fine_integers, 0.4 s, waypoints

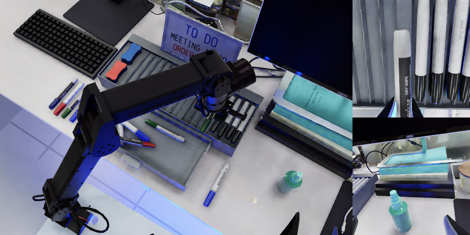R 241 -256 164, 98 19 -8, 18 -97 -17, 88. L 402 67 119, 18 0 -98, -3 -100 0, 14. Camera 25 -26 867, 38 21 -90, 48 -88 0
24072,-25559,16441,-21370,-234,-19481,8760,40219,6726,11932,31277,-536,2874,1366

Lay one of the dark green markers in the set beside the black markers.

24071,-25560,16452,-21356,-232,-19492,8760,43805,8298,11002,31258,-675,2654,0
